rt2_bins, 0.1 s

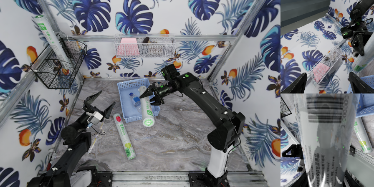R 325 36 285, -19 87 -47, -31 -50 -81, 49. L 279 211 356, 58 -70 42, -26 -65 -71, 76. Camera -56 61 808, 63 0 -78, 0 -100 0

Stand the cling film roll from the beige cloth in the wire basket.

0 128 128 129 128 127 128 237 121 120 124 134 124 119 48
